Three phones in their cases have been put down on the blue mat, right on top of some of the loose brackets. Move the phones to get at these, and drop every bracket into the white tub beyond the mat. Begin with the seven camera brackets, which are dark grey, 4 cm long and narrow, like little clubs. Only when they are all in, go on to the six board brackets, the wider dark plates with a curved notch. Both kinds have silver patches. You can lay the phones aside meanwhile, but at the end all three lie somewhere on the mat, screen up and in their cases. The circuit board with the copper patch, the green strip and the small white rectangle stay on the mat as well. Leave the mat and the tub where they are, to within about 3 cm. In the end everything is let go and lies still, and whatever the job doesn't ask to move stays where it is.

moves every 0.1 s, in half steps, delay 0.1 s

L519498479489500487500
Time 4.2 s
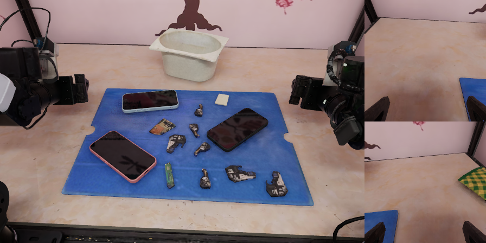C543 R579590385513532594599506485093 L424597393501542591600496501093

L538494458479498475500
L549490445470496464500
L551494441464492460500
L545514439454486459500
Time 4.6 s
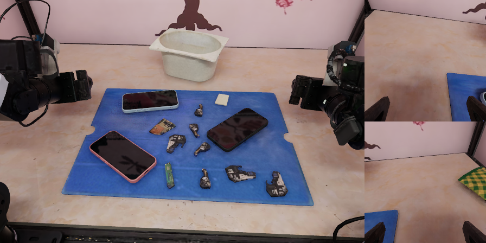C543 R579590385513532594599506485093 L429594388506548588599486501093

L543520439448484459500
L541516442448480461500
L537514440448478463500
L537514440448476465500
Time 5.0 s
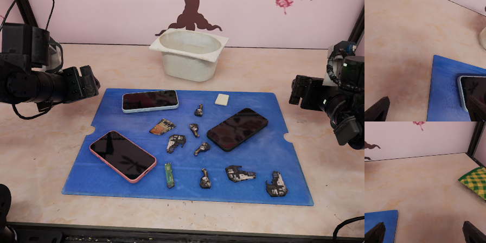C543 R579590385513532594599506485093 L436594381511564576594469512093

L535512438448474469500
L537510438446472471500
L537506438446472473500
L534508436447468477500
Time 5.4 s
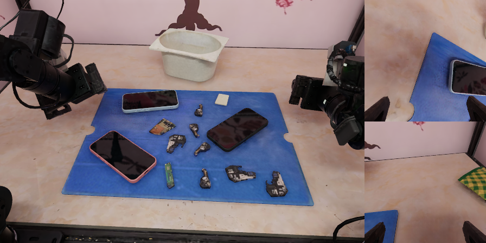C543 R579590385513532594599506485093 L443595374515578561587460529093

L534514432443468481500
L534520428441466487500
L534518426441464491500
L534518422442462495500
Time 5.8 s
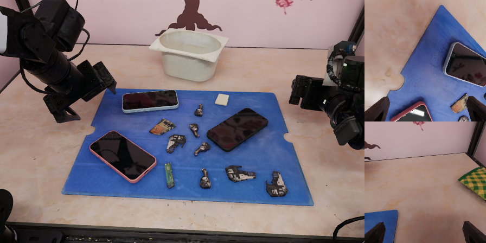C543 R579590385513532594599506485093 L450595367516588544578461549093

L534518420440460499500
L533520414440462507500
L531518414445464511500
L520516423455470513500
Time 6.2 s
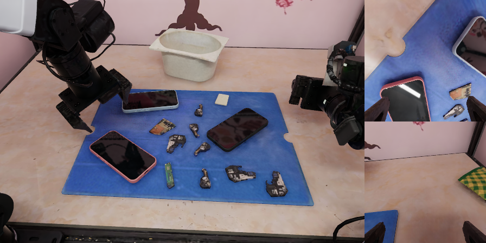C543 R579590385513532594599506485093 L458598359513596524570474567093

L510514431463474514500
L507514440469478514500
L507514446473484514500
L505512452477486513500
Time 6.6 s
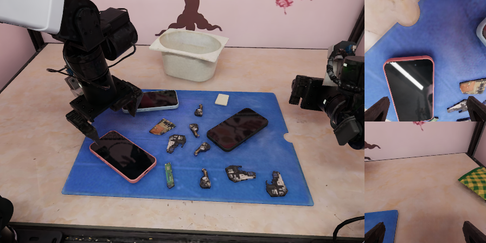C543 R579590385513532594599506485093 L462600352508599511564487576093

L500508458479488513500
L498506462481490511500
L496508464483494511500
L496510464484498509500
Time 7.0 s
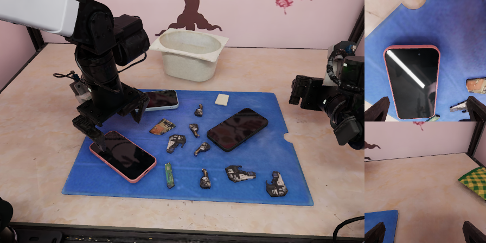C543 R579590385513532594599506485093 L465601349505600506562492578093

L496512464486500509500
L492510468488500509500
L488510471488498509500
L485510475488498509500
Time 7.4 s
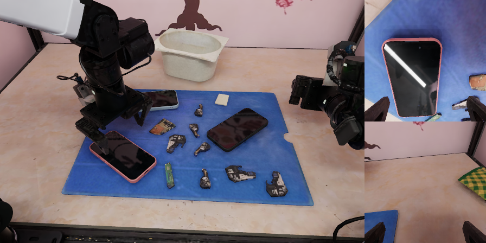C543 R579590385513532594599506485093 L466602348505600505563493578093

L485510475488498509500
L485510475488498509500
L483510475488498509500
L483510475488498509500
L485508479490498507500
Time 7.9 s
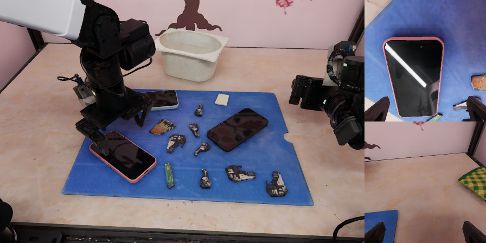C543 R579590385513532594599506485093 L466602347504600504562495578093

L491504486492500504500
L496502492
hold
hold
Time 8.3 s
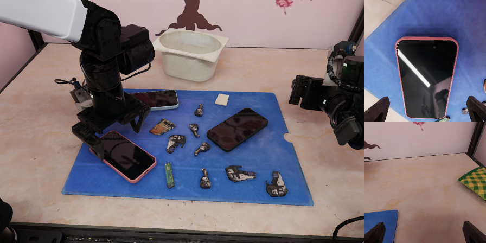C543 R579590385513532594599506485093 L464603344501600500562500579093

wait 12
L506510498
L510522493502502500500
L508538494
L504554494
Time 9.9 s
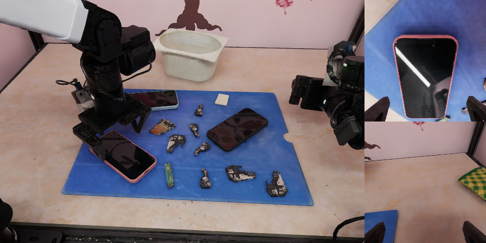C543 R579590385513532594599506485093 L465604344501600500563499578093

L500552500
L502546502
L504532506
L504526504
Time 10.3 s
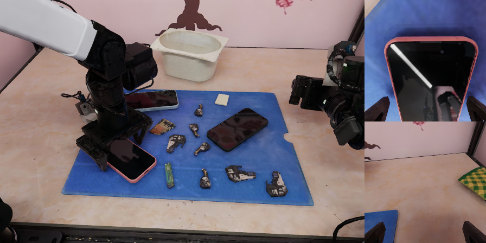C543 R579590385513532594599506485093 L465612343500600499563501577093

L502522502
L500520498
L498522496500498500493
L494526492498498502493
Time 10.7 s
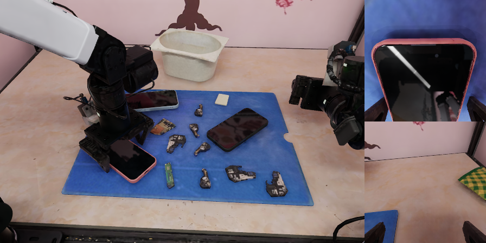C543 R579590385513532594599506485093 L466613344502600501563499577092

L493526490498498502487
L493526490498498502490
L493528490498498502460
L493528490498498502460
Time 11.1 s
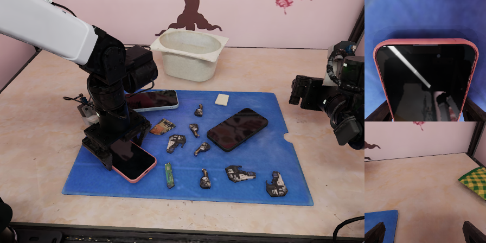C543 R579590385513532594599506485093 L465613344502600501563499577076

L496500494498498502460
L498470496498498502460
L498442496498498502460
L500416498
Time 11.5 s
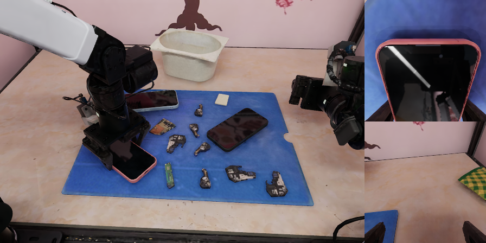C543 R579590385513532594599506485093 L465612343501600500563500577075

L502420500
L498436496
L491464490
L493480490
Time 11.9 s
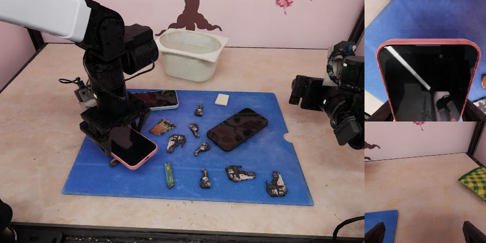C543 R579590385513532594599506485093 L466603344501600500563499577075

L498482496
L500482502
L502482502
L502482504
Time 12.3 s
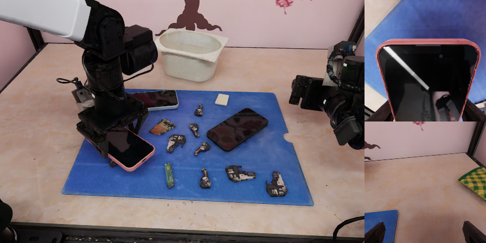C543 R579590385513532594599506485093 L465603343499600498563502577075

L504484504
L504488504
L502494502
hold
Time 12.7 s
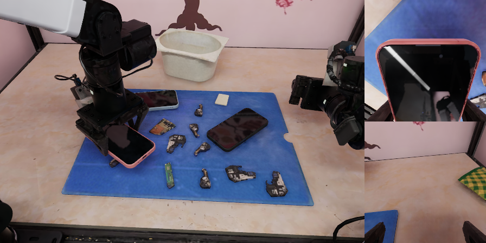C543 R579590385513532594599506485093 L465601343501600500563500578074

hold
hold
hold
R477498481492494506500 L472494504502512500490
R454496463485490511500 L442490503502524500490
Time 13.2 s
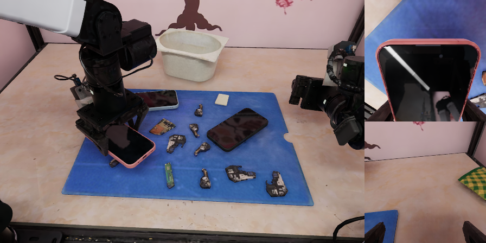C543 R579591385513533594599506485093 L465600343501600500563500578074

R437494446477486517500 L416488503500540500490
R426500438469486522500 L400496496496552504490
R432522432457488522460 L403506491494562506490
R432540428447488523460 L409512489494568506490
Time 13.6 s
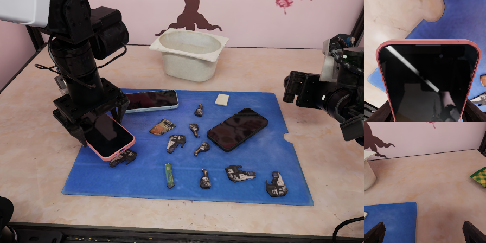C543 R569586379502538592599512492084 L455596345503600503572496569075

R434536430443490521468 L413516491494572504490
R432526432445490521488 L413518493496572504490
R432524430443490519494 L413524493496572504490
R434524426441492517500 L411528493496572502490
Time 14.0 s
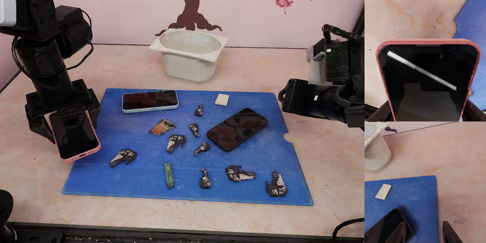C543 R558589370491558581598520497043 L441597345502600501588497547075

R436524424439494514500 L416540495496568502490
R436520424438494510500 L420550499498564502490
R437522421440494505500 L440560501500552502490
R439526419438496500500 L454564507502540500490
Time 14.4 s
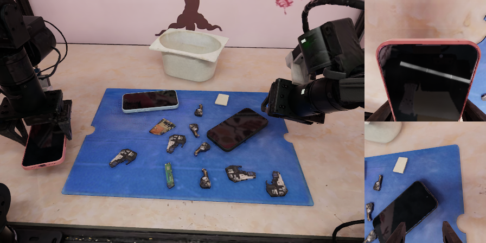C543 R546592361482576562597526497043 L428601343502600498597499524075

R441528417440496495500 L474564507502528500490
R441524419441496491500 L486562509502518500490
R445522421445498487500 L494550508502512500490
R445520421447498485500 L496538508502508500490
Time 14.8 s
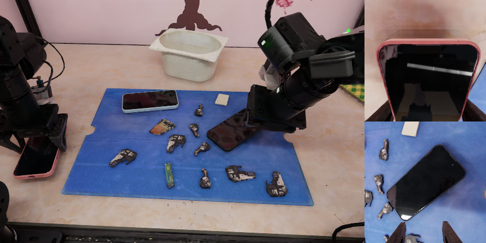C543 R534596351480590538597523497043 L424609342502600498599498512074

R447518421451496481500 L496532506
R449518421455496479500 L496530500
R453520421458496474500 L496532496
R455522420462496472500 L496532494
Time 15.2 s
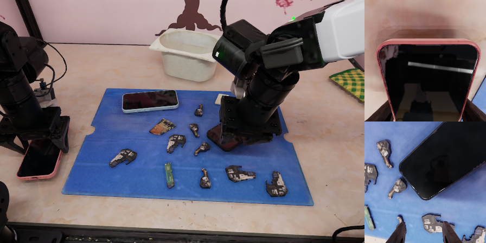C543 R522599341486598517599514499043 L424611344502600500599498511074

R458524422466494472500 L496532494
R460524424470494472500 L496532492
R472522437479494477500 L495530490
R485520451485494481500 L495530490
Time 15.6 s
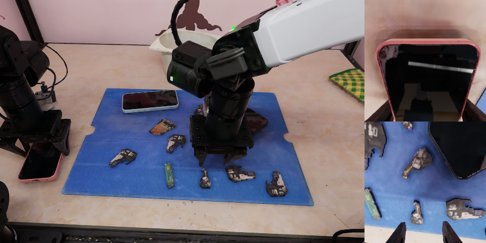C543 R511604332496600503600504504043 L424613343502600500599498510074

R504512468489498487500 L496526492498502500514
R511504479491502488500 L496520494498502500505
R513498485493502490500 L498512498496502500512
R513496487493502490500 L500506498
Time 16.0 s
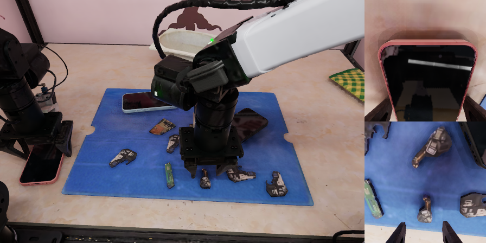C543 R508607328499600501600501506043 L424613343502600500599498510083

R513498487493502490500 L502484500496502500510
R515498487493500490500 L502466502496502500507
R513500487494500492500 L502458500
R511500489496500494500 L502472494
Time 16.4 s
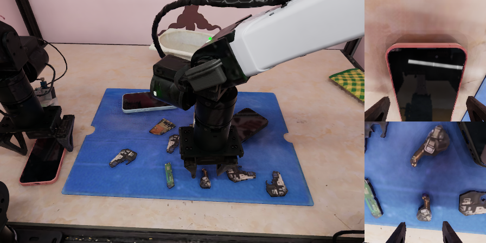C543 R509606328501600499600499506043 L425609345502600501599498510092

R508500494 L499480488494502500500
R504500498 L499486486492500500500
R500498500 L499482490
L500482494
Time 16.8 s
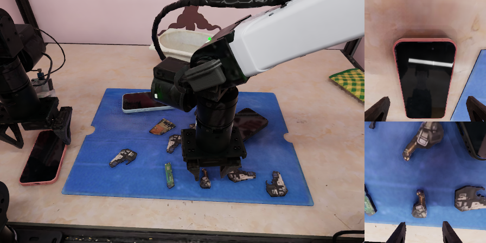C543 R510606326503600498600497506043 L425604345502600500600498510092

L500486494
L498490494
L498490496
L498490496
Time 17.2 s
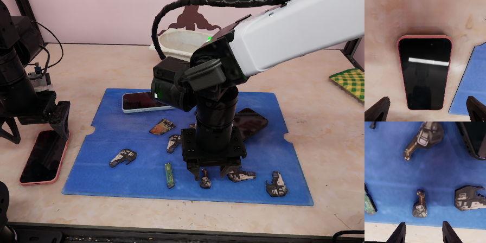C543 R510606326503600498600497506043 L425601344502600500599498510092

L498494498
hold
L498506498
L498506500
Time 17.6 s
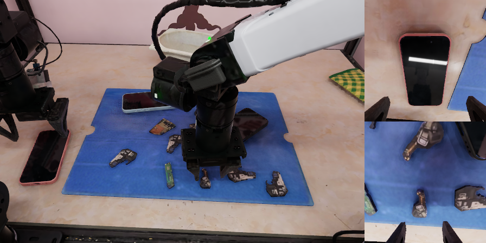C543 R510606326503600498600497506043 L425599344502600499599498510092

L498508500
L498506500
L498506500
L498506500
L498506500
L500506498
L500506498
L500506498
L500504498
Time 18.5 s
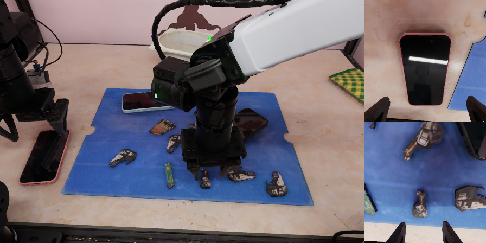C543 R510606326503600498600497506043 L425599344502600499599498510092

L500504498
L500504498
hold
hold
